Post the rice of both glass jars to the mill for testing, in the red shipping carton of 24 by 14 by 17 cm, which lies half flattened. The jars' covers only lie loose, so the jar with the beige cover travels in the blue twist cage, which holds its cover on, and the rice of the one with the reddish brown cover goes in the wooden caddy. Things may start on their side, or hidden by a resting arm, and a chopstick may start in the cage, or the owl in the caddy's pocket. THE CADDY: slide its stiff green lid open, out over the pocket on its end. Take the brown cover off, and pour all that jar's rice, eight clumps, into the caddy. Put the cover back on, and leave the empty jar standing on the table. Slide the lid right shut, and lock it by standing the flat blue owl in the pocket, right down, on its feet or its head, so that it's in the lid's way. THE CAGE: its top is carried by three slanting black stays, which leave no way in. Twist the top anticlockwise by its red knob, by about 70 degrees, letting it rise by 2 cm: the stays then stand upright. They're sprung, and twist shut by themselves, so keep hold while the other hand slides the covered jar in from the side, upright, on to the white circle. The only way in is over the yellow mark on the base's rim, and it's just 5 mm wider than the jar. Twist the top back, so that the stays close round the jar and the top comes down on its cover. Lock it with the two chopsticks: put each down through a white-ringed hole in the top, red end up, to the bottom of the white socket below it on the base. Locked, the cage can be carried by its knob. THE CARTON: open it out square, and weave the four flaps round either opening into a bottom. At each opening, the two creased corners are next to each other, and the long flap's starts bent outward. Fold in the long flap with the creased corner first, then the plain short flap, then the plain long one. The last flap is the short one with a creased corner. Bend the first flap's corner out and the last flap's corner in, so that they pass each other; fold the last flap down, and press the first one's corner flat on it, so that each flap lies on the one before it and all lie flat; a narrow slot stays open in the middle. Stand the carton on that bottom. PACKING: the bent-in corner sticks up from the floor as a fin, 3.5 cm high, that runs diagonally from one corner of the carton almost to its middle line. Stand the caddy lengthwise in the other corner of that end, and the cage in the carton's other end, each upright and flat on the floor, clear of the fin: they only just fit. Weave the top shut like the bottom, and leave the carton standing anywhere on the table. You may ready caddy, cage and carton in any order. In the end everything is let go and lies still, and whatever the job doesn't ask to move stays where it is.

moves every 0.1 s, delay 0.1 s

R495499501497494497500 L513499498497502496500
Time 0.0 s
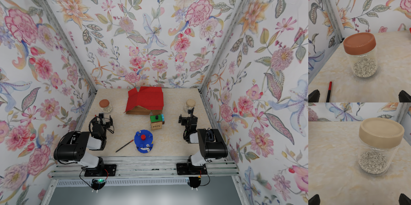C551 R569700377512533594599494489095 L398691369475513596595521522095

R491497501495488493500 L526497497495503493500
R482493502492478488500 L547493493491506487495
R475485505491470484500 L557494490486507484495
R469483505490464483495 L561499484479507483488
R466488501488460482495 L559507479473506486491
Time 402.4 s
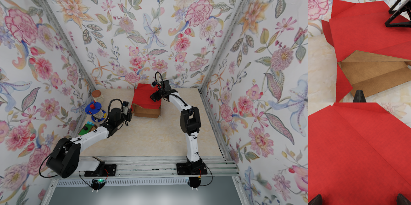C551 R499681418446565554570500571090 L456677376539536585591500458000

R505530491492502497500 L510497519
R505530490491502497500 L514497527
R504531488490502496500 L515501529499499500500
R504532487490501496500 L512498524500499500500
R503534486489501496500 L511492519502499499500
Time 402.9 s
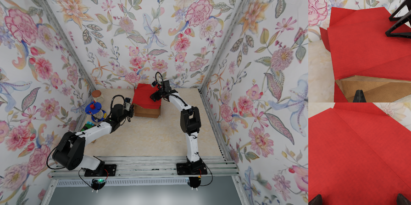C551 R499681418445563554570500572090 L460675384539535585591500458000

R503535485488501496500 L508495513501499499500
R502536484488501496500 L508500511499500500500
R503536484488501496500 L507506510
R503537484488501496500 L508509510496500501500
R504537484487501496500 L507515508495500502500
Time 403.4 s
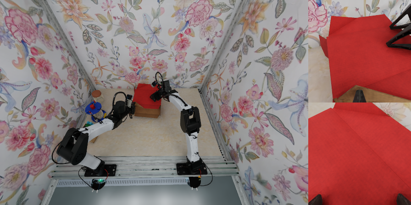C551 R499681418444563554570500572090 L462672389539533586591500459000

R504539483487501496500 L508518507493500503500
R506540483486501495500 L506518504494500502500
R507541484486502495500 L504517501494500502500
R508540485487502495500 L507511487496500501500
R508540485487502494500 L511506475497499501500
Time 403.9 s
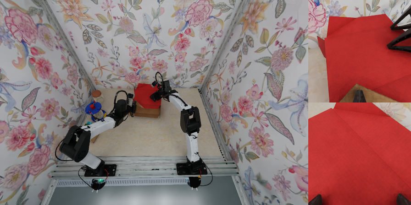C551 R499681418444563554570500572090 L464673391538534586591501459000

R509539486487503494500 L529505470491495503500
R509539487487503494500 L542502472485491505500
R509538487488503494500 L552502480480485507500
R508538487488503494500 L553507486476481509500
R508537487488503495500 L534526499476481512500
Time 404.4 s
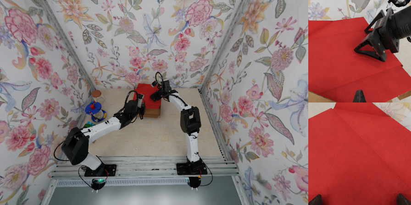C551 R499681418444563554570500572090 L485665382538539584591497460000

R508537487488503495500 L514541508477483514500
R507536487489503495500 L492552508482486513500
R507535487489503495500 L483553505487489511500
R507534488489502495500 L480561494491493510500
R507533487489502495500 L481570488494496510500
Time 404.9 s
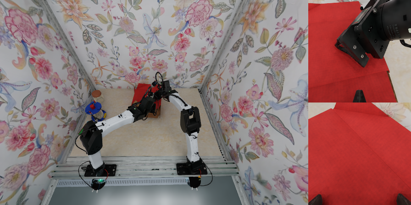C551 R499681418444563554570500572090 L496671383525555579596498471000

R506534487489502495500 L484565491499496507500
R506535486488502495500 L490545498506496503500
R505536485488502495500 L495527507511496499500
R504536484487501495500 L498522511514497498500
R504537483487501495500 L499521515514497498500
